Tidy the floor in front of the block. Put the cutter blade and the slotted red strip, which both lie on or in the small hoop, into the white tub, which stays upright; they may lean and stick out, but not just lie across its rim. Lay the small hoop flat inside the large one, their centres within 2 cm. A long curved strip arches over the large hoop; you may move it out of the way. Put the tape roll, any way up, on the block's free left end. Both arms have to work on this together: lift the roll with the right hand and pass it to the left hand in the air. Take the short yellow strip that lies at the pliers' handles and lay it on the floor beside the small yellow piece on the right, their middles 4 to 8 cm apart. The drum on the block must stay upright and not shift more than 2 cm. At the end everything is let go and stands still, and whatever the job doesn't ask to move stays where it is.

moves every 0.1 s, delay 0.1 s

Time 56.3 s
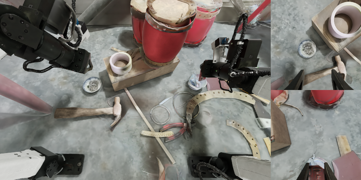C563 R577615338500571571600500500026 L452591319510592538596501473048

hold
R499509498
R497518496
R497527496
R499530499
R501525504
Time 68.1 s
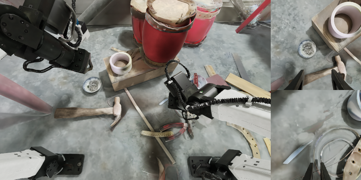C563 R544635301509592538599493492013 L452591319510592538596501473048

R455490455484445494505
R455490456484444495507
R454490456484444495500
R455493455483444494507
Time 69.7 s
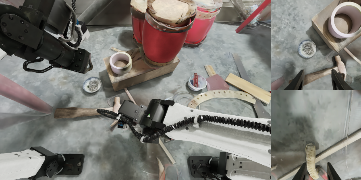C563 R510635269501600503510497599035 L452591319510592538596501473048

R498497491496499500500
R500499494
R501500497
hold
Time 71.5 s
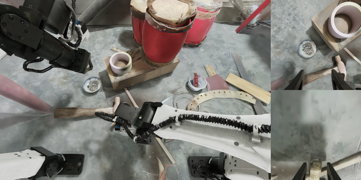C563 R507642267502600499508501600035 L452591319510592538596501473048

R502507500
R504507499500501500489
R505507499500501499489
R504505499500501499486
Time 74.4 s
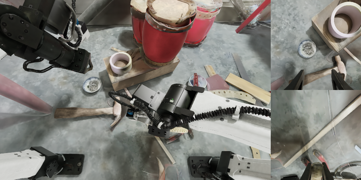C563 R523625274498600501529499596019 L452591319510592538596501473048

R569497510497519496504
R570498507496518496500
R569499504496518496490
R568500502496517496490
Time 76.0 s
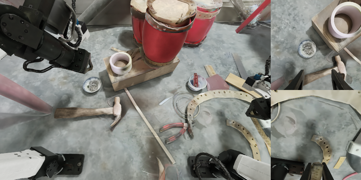C563 R608616281499600499599501515019 L452591319510592538596501473048

R557505497500518500504
R550506497500515500500
R531507501500508500490
R517507503
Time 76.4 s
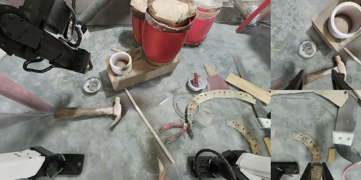C563 R626616278499600499600501492019 L452591319510592538596501473048

R507507504500500500504
R505507504
R505507505500499500490
R505507504
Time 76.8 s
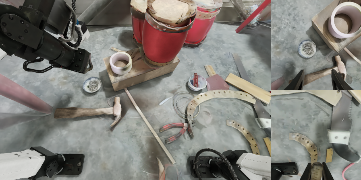C563 R628616278499600499600501490019 L452591319510592538596501473048

R505506504500499500504
R504504503
R503502502500499499490
hold
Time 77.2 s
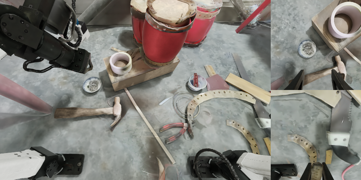C563 R629618279499600499600501490019 L452591319510592538596501473048

R501500500500499500504
hold
R499500499500500500490
hold
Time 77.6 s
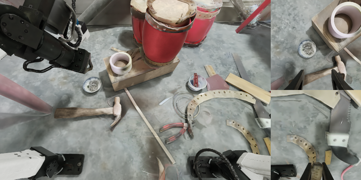C563 R629618279499600499600501491019 L452591319510592538596501473048

R499500500500500500504
R500511499500498500500
R500523499500496500490
R499539499499494500490
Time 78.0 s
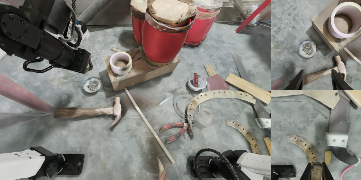C563 R629618280500600500600500492019 L452591319510592538596501473048

R498550498499493501504
R500550499499494500500
R503544501500496499490
R504536502501497498490
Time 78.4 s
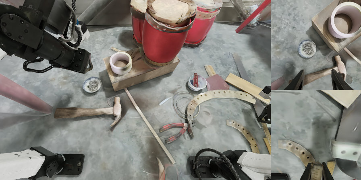C563 R628632279498600498600502497019 L452591319510592538596501473048

R504531502501499498504
R501522500
R500513499500500499490
R498508498
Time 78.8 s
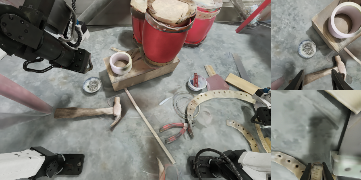C563 R630639280499600499600501499019 L452591319510592538596501473048

R496507496499500501504
R495506495
R494506494498500502490
R494506495
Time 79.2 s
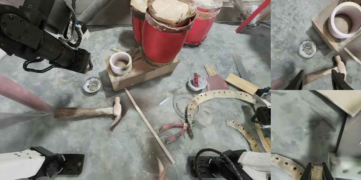C563 R630640280500600500600500499019 L452591319510592538596501473048

R496504496499500501504
R498502498
R500500500500500500490
hold
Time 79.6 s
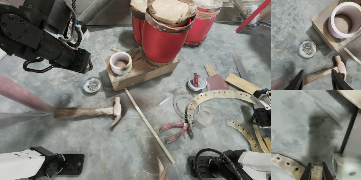C563 R629641279499600499600501499019 L452591319510592538596501473048

R500500500500500500504
R503502501
R505505502500500500490
R504508502
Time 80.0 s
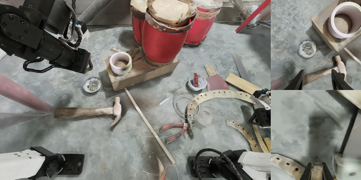C563 R629642279499600499600501499019 L452591319510592538596501473048

R504508503500500500504
R504505503
R502503502501500499490
R502500501501500499514
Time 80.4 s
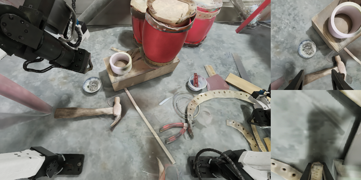C563 R630644280498600498600502499019 L452591319510592538596501473048

R502500501
R502500501501500499506
hold
hold
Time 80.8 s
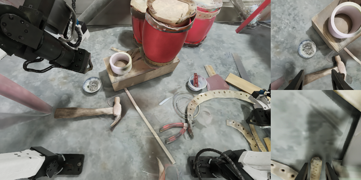C563 R630644280499600499600501499028 L452591319510592538596501473048

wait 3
R500484500
R499469501
R494443510506500500526
R490420521513500499526
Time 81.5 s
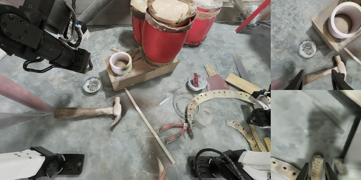C563 R630642280498600498600502499033 L452591319510592538596501473048

R485420525516500500531
R478433525516500502518
R477462515509501506509
R480480508505502507500
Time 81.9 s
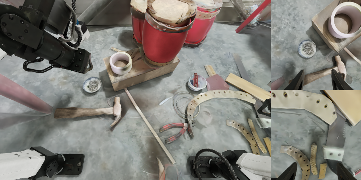C563 R630621286504599512600495501069 L452591319510592538596501473048

R487487505503502505500
R491488506504502503500
R493488508504502502500
R494488508504502502500
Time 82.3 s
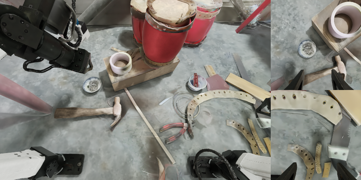C563 R627620286500599512600500501070 L452591319510592538596501473048

R495488507504501501500
R497490505503501500500
R498495502
R499498501
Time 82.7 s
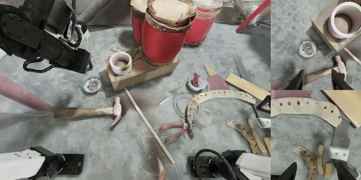C563 R626617288500599516600500500070 L452591319510592538596501473048

hold
hold
hold
R502504513499493499500
R503508526498486499500
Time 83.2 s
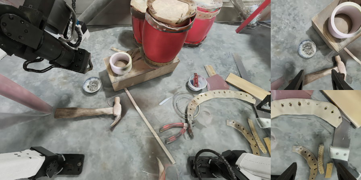C563 R625616288500599516600501499070 L452591319510592538596501473048

R505516548495474498506
R507527562491464498506
R509534569490459496506
R510535568490458494500
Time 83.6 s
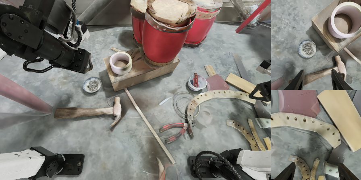C563 R625620309495599513596501529076 L452591319510592538596501473048

R511536563490459493500
R511538561489459493500
R510536547488465494500
R508535532488470496500
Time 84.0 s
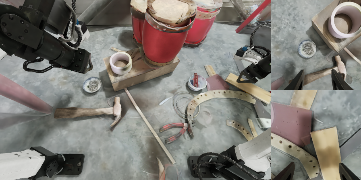C563 R627627332498600509580496560077 L452591319510592538596501473048

R506526508489480497500
R505519494490488498500
R504515486490493499500
R504515488492495499500
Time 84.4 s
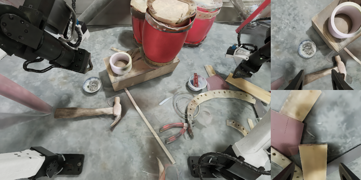C563 R627631339499600505568497573077 L452591319510592538596501473048

R504516490493496499500
R504518490493496499500
R504517491493497499500
R502513492495498500500
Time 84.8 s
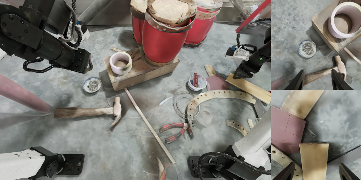C563 R628633338499600502566499575077 L452591319510592538596501473048

R501506494497499500500
R501501497
R500500497
R499500498
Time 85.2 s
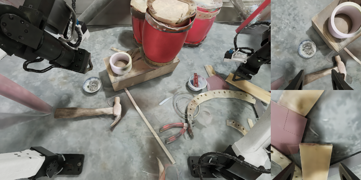C563 R628635338500600499564501576077 L452591319510592538596501473048

R499500498
hold
hold
hold
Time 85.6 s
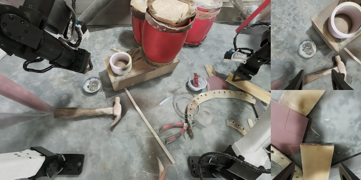C563 R628636337499600498564502576077 L452591319510592538596501473048

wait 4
R503505498500501499505
R506511496500501499505
R508515497501501499505
R512515502503501498500
